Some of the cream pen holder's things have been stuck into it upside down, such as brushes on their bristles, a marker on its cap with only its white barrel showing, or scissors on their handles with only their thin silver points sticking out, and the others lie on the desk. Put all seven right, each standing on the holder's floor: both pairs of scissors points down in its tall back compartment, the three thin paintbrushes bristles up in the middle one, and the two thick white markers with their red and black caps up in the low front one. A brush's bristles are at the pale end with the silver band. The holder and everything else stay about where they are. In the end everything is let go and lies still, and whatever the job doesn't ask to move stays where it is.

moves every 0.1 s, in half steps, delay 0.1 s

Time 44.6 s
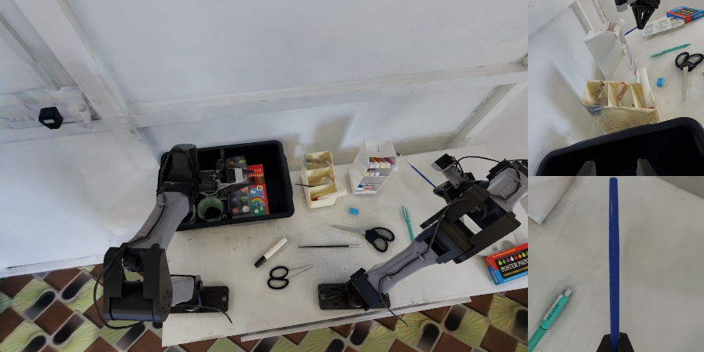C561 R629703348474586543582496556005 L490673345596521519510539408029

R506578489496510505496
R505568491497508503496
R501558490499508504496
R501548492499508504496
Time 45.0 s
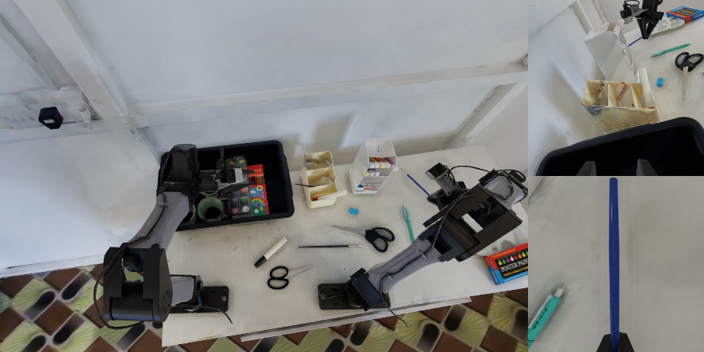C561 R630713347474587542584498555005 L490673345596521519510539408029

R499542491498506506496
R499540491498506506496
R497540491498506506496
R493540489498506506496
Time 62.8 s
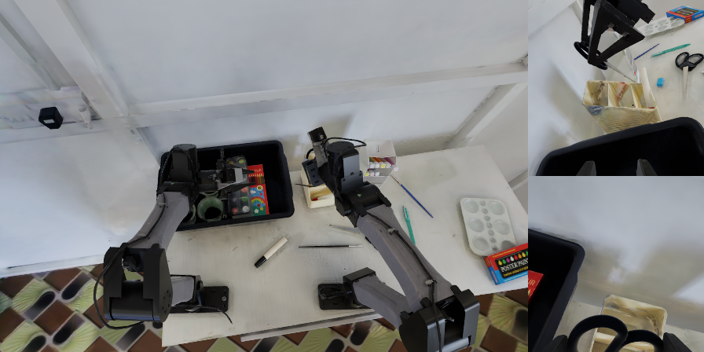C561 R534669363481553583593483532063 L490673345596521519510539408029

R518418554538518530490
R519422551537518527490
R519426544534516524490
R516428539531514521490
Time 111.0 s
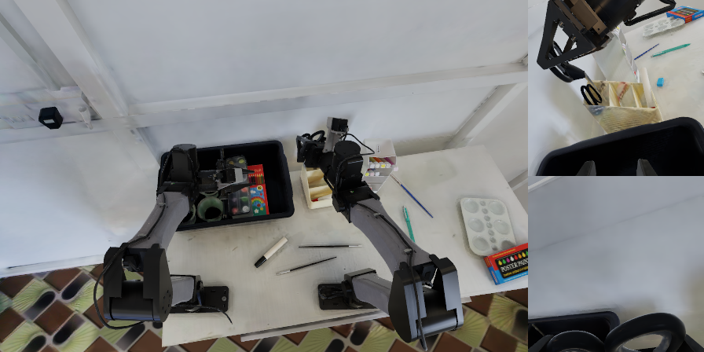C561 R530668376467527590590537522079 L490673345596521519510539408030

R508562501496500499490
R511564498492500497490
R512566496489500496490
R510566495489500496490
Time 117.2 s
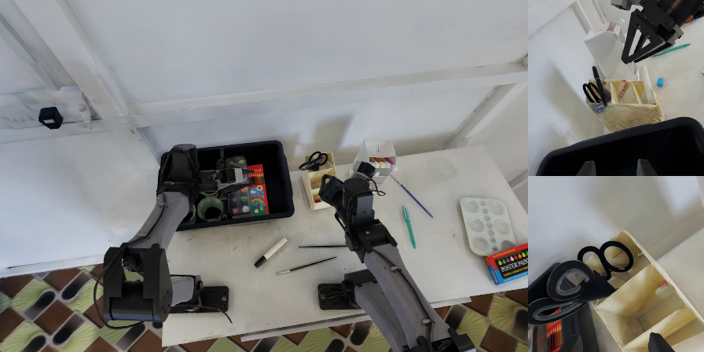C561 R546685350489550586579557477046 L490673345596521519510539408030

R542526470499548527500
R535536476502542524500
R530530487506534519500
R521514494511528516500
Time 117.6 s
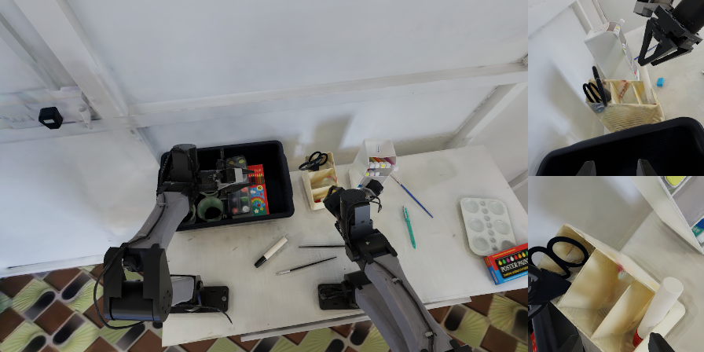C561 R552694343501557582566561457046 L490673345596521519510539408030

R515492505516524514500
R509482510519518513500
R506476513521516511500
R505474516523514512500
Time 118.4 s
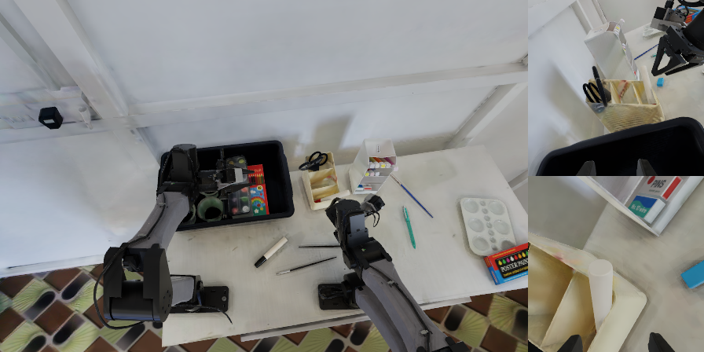C561 R555705339509561579558561446046 L490673345596521519510539408030

R501462522524510510500
R499458523525508508500
R498456525525506508500
R498456525525506508500
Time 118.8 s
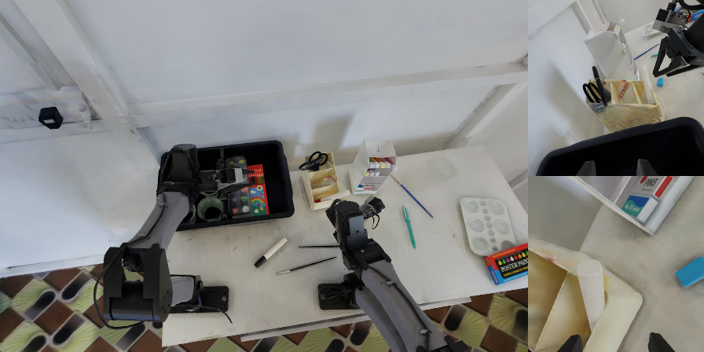C561 R556706339510561579556562445046 L490673345596521519510539408030

R496456524523504508500
R497456522523504508500
R497460520521504507500
R499468516515504505500
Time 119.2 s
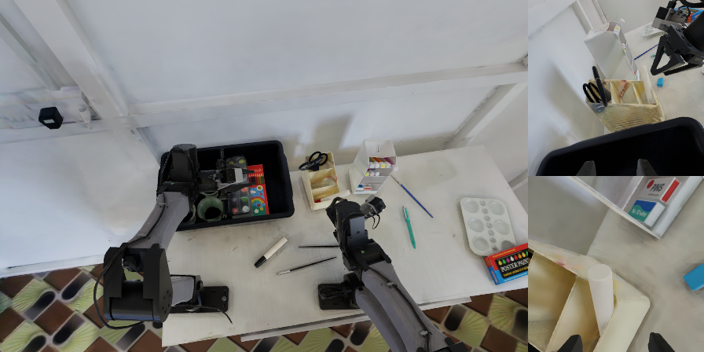C561 R556703340510557582554566448046 L490673345596521519510539408030

R498480512509502503500
R498490506
R497494503
hold
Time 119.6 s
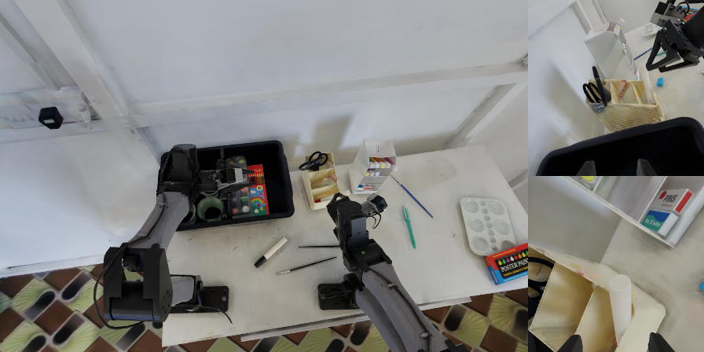C561 R556700342510552585552570451046 L490673345596521519510539408030

hold
hold
hold
R505502510500498494500
R510504520499494489500
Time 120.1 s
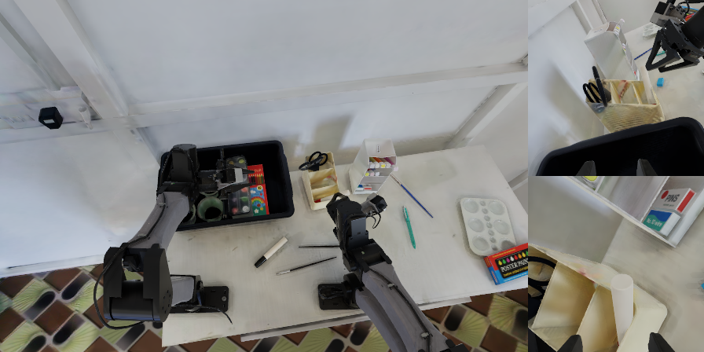C561 R556700342510552585552570451046 L490673345596521519510539408030

R513508530500492487500
R512512534498490487500
R502506526499488489500
R494504523502488494500
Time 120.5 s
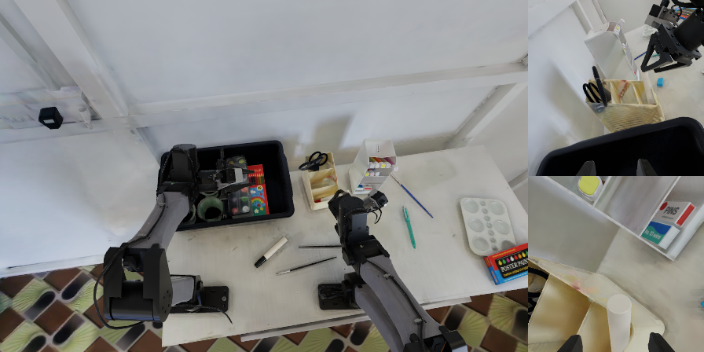C561 R558702345513553584556566450046 L490673345596521519510539408030

R493502521503490497500
R497504522503492499500
R498506518503494499500
R498508518501494498500
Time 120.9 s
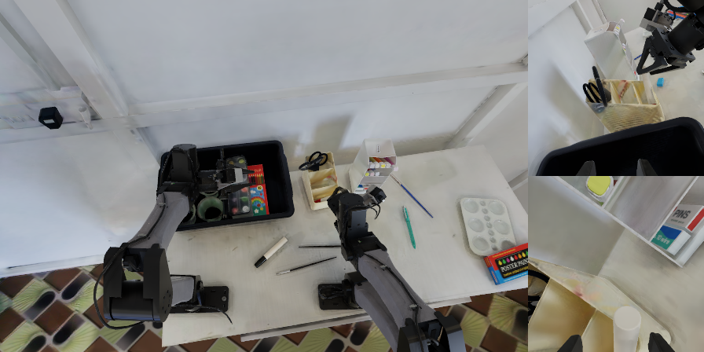C561 R558703348512552584558565451046 L490673345596521519510539408030

R496510518501494498500
R499508516503494499500
R498506512502494501500
R497502508502494501500
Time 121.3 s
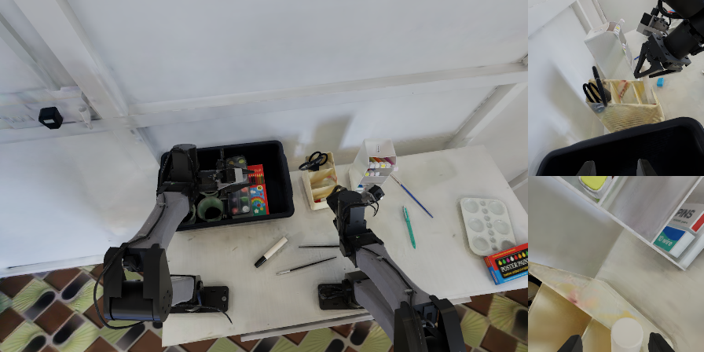C561 R558704350513552584558565451046 L490673345596521519510539408030

R497504501500494500500
R498508499498494499500
R498510499496494499500
R498510499496494499500
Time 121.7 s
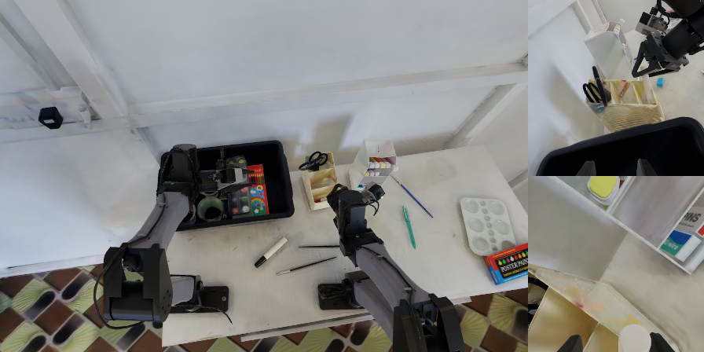C561 R558703351512551585558566452046 L490673345596521519510539408030

R497510497496494499500
R497508497
R499506497
R501506498
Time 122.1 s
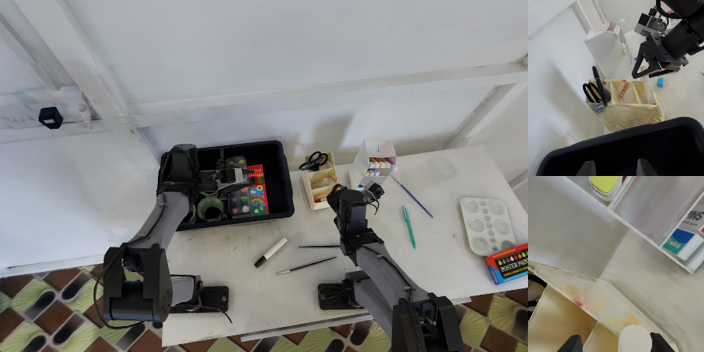C561 R558704351510552585559566453046 L490673345596521519510539408030

R501504498
hold
R501502498500502500460
R501502498500502500460
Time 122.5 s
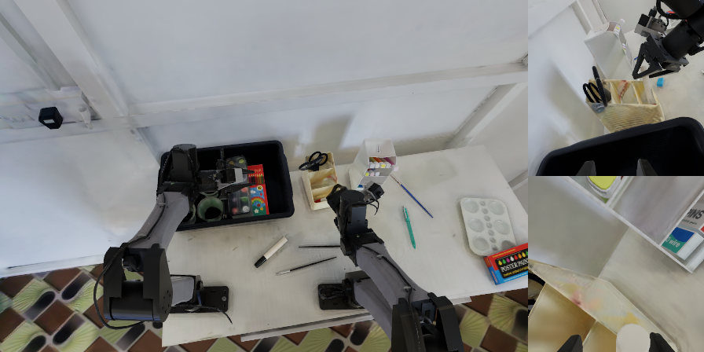C561 R558704351510552585560565453036 L490673345596521519510539408030

R501502498500502500474
R500498500500502500484
R500498500500502500484
R502500501500502500484
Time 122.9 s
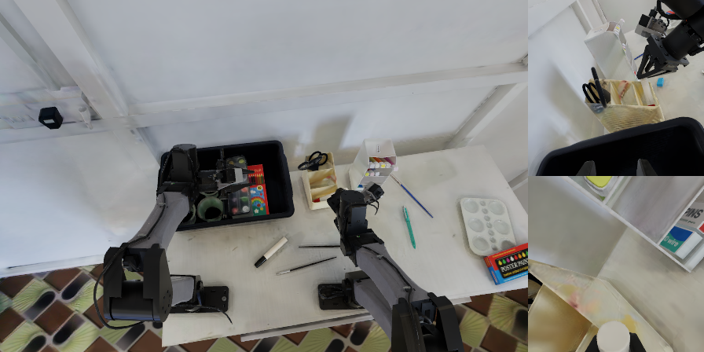C561 R558705351510552585559565453017 L490673345596521519510539408030

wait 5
R505492497
R506484496496500499490
R506472494
R506458494494500500490
R507436498
R505426497
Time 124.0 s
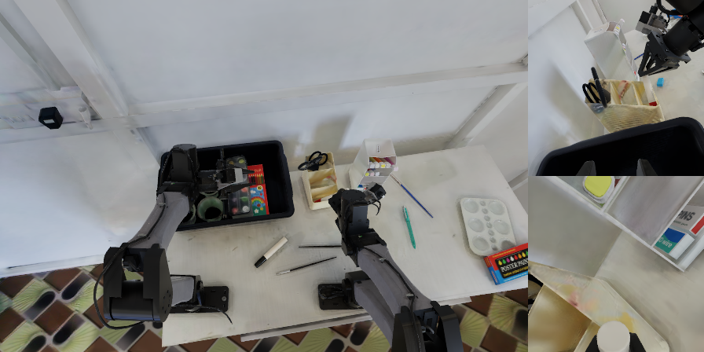C561 R559702350511554584559564451017 L490673345596521519510539408030

R507428492
R506432489494496500490
R502434488494494500490
R495432490494492500490
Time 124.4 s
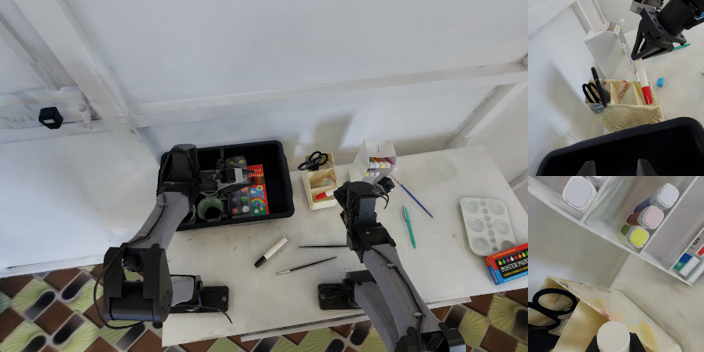C561 R561691350513553584558565450017 L490673345596521519510539408030

R491452490496492501490
R491470490496492499490
R491488490496492499490
R492486493498492499490
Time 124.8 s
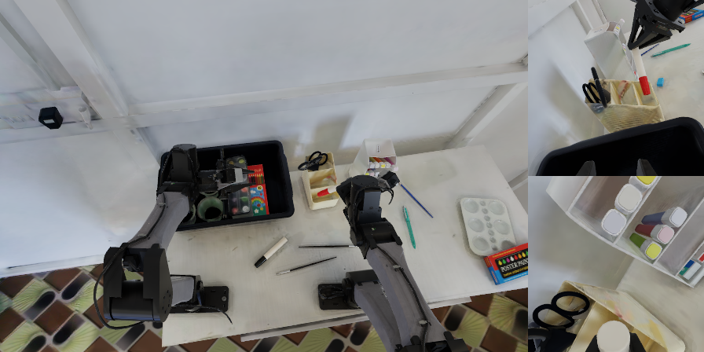C561 R561686350513555583558563449017 L490673345596521519510539408030

R492480497502492501490
R492478499502492501490
R491478501504492501490
R494484500502494501490
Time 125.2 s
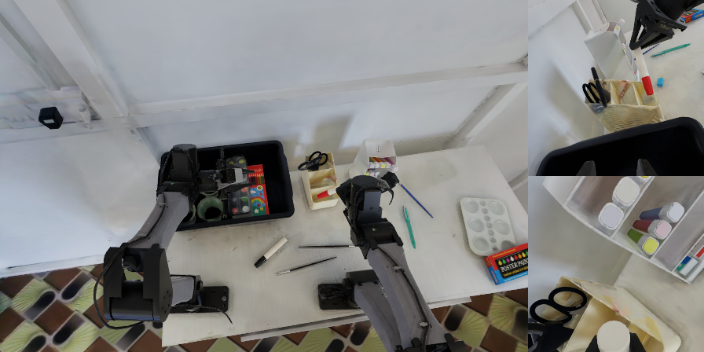C561 R561686349512556582559563449017 L490673345596521519510539408030

R496494499
hold
hold
hold
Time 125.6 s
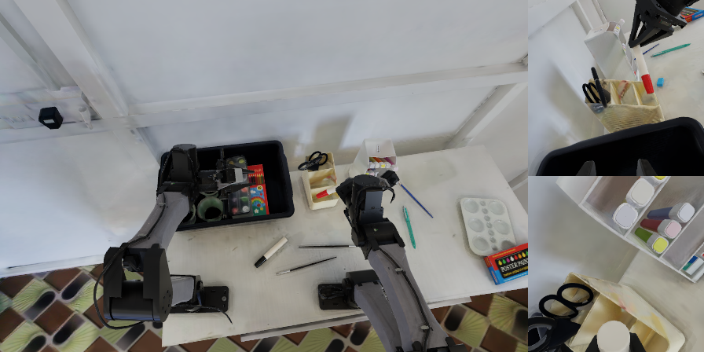C561 R560684349510556583560563451017 L490673345596521519510539408030

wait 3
R504504499495502503490
R508508496488504504490
R514518490475506511490
R515532482465508516490
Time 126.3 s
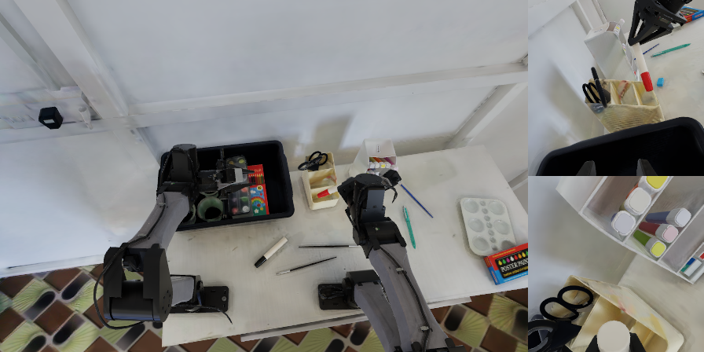C561 R561683349510557582559563449017 L490673345596521519510539408030

R518544472457510521490
R516556465450512523490
R515562461447512526490
R514558458446514528490
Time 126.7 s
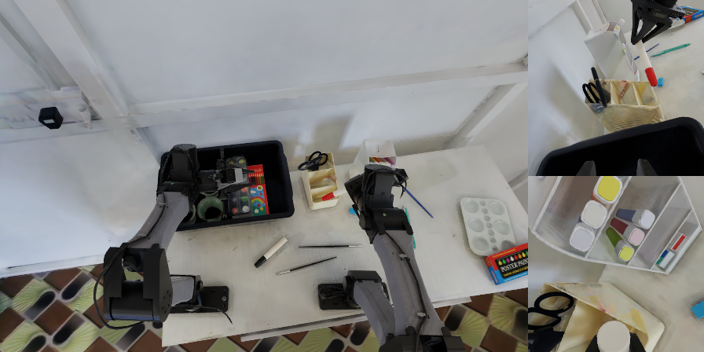C561 R566686347510571570551556435017 L490673345596521519510539408030

R515560455446516528490
R515562455446516528490
R514566452446516530490
R514566452446518530490
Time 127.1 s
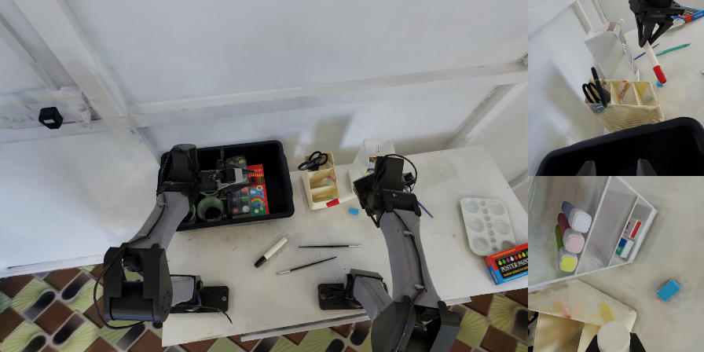C561 R571692343507586551539545419017 L490673345596521519510539408030

R513566449447518533490
R512566447449518533490
R509568442450520536490
R505568441452518537490
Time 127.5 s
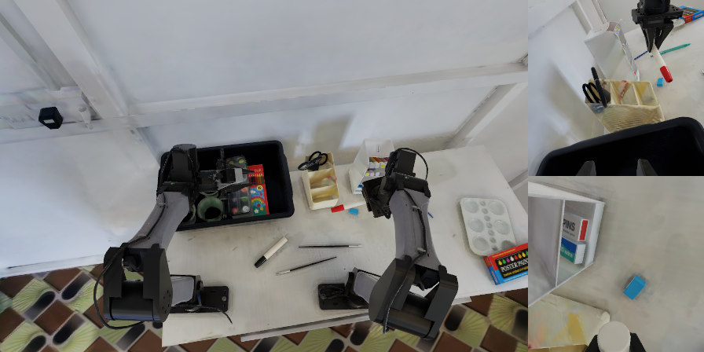C561 R576700339499595531524530408017 L490673345596521519510539408030

R502568437452518537490
R499568434453520539490
R493568439459516535490
R484564446467512529490
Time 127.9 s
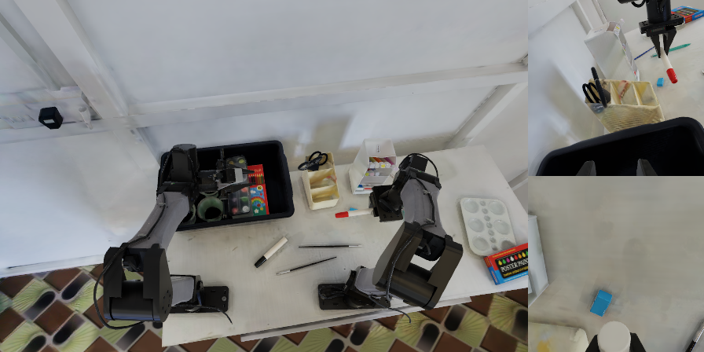C561 R581710334488598514509515402017 L490673345596521519510539408030

R478556453473506525490
R475552456476504521490
R475552456477504520490
R475548456479504518490
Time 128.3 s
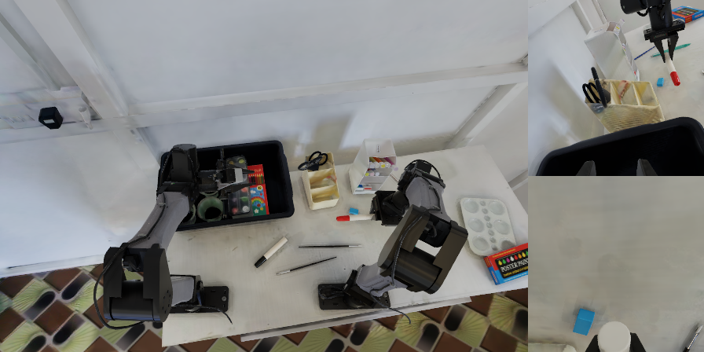C561 R582715332481598508504508400017 L490673345596521519510539408030

R474544459482504515490
R473542461483502513490
R472542463483500513490
R472544463483500513490
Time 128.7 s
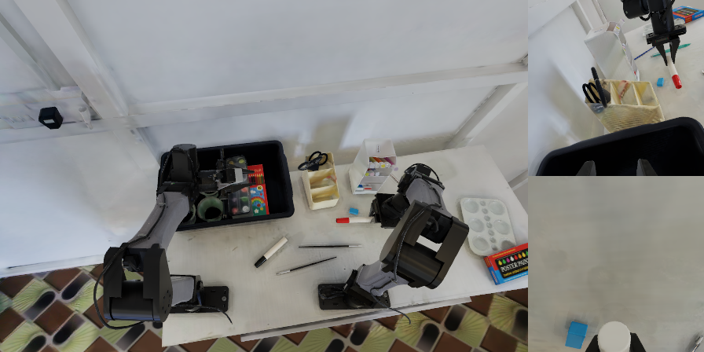C561 R582718331480598506502507400017 L490673345596521519510539408030

R472542463483500513490
R471536461485500512490
R470530463485500512490
R471526461485502514490
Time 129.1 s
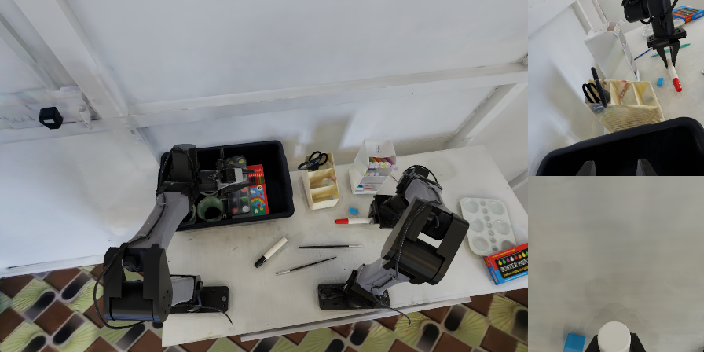C561 R582721331480598506502507400017 L490673345596521519510539408030

R472522463483502513490
R471522461483502513490
R471522461483500513490
R474520464485500512490
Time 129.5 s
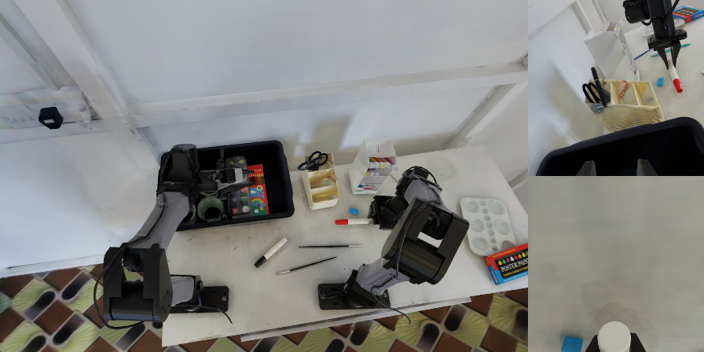C561 R582722330478598505502506400017 L490673345596521519510539408030

R481512475489500509490
R487504483492500506516
R491500489495500503516
R492498491495500503514
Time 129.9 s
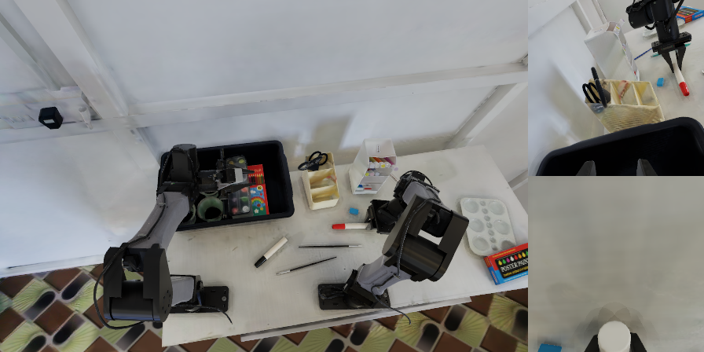C561 R580724327475597501502502400024 L490673345596521519510539408030

R496500492
R497500497
hold
hold
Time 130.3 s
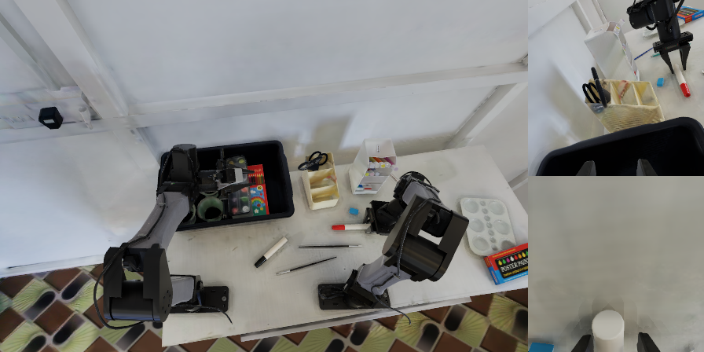C561 R579724326474597500502500400031 L490673345596521519510539408030

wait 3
R502490501
R502480501
R500454500
R499428504
R480420496507500498500
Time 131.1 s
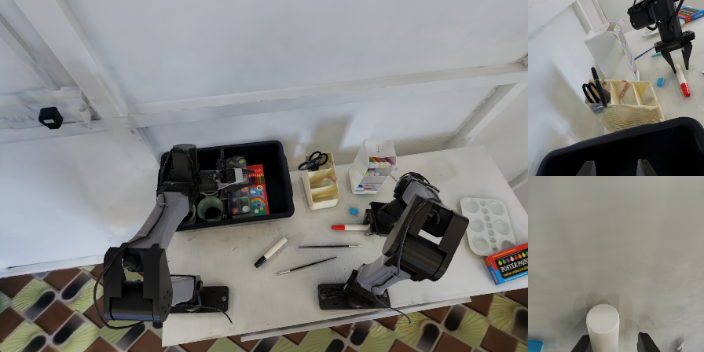C561 R578723325472596496502497400031 L490673345596521519510539408030

R460422482509500499500
R439434467505500504500
R429462455502502507500
R428486450499504510500
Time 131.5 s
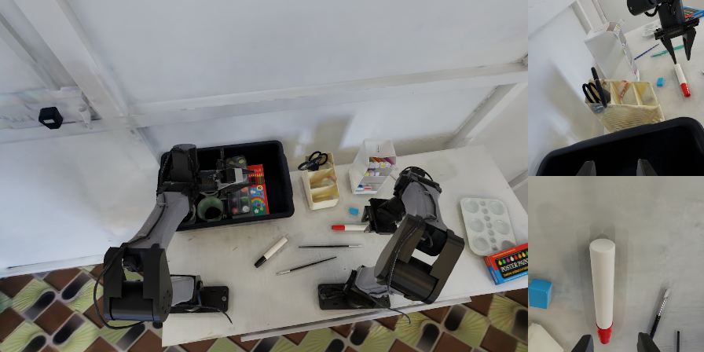C561 R573712323473596500504501400031 L490673345596521519510539408030

R437498456499504508500
R451498471502504507500
R464496482503504503500
R470498488503504503500
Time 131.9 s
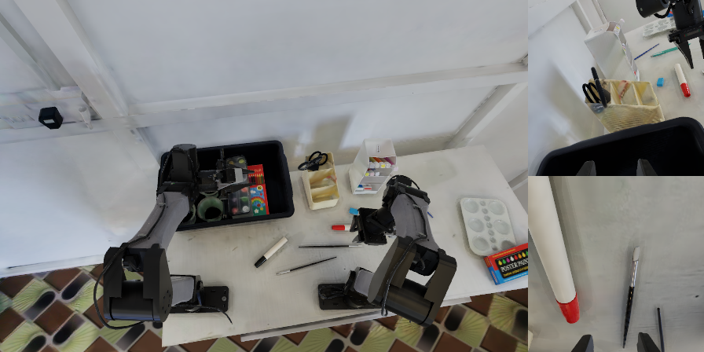C561 R563713315469595497504499400031 L490673345596521519510539408030

R476502490503504503500
R480504491506504502500
R485504495506504502500
R487502500508504501500
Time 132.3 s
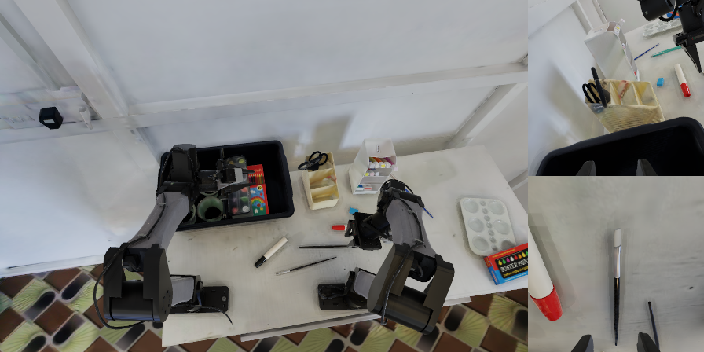C561 R559714312467594496503496400031 L490673345596521519510539408030

R488502504509502499500
R488504504511502499500
R492502510511502498500
R499498515513502498500
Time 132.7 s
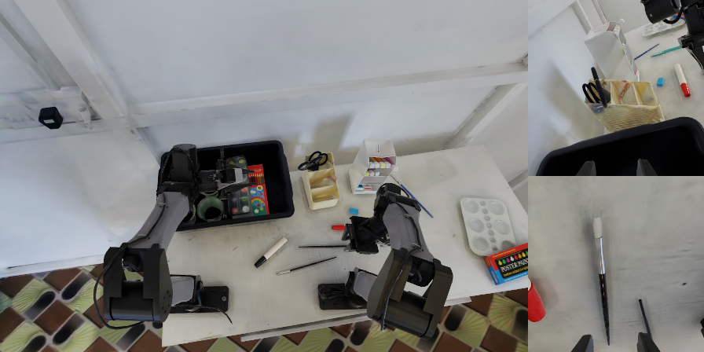C561 R557715309465594494503495400031 L490673345596521519510539408030

R502496520513502498500
R502496520513502498500
R502496520511502498500
R502498518512502496500
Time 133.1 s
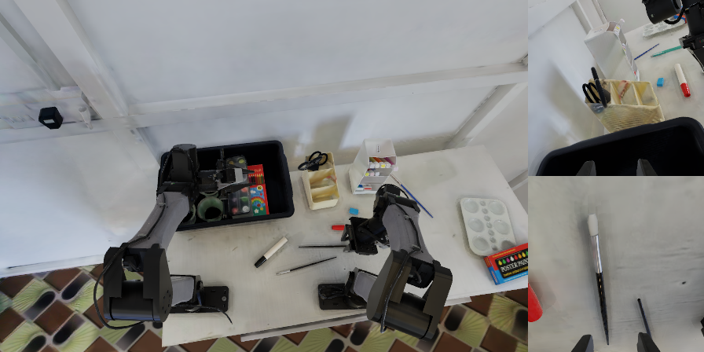C561 R557715309465594495502495400031 L490673345596521519510539408030

R503498516509502497500
R501498511507500498500
R500500506
hold
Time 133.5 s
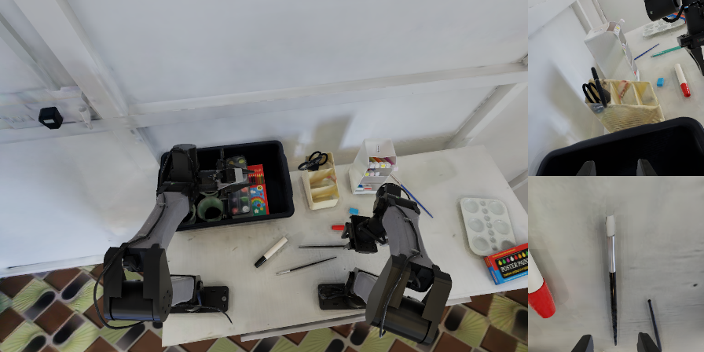C561 R557715311466594499501500400031 L490673345596521519510539408030

hold
hold
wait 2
R502514501
R504528501
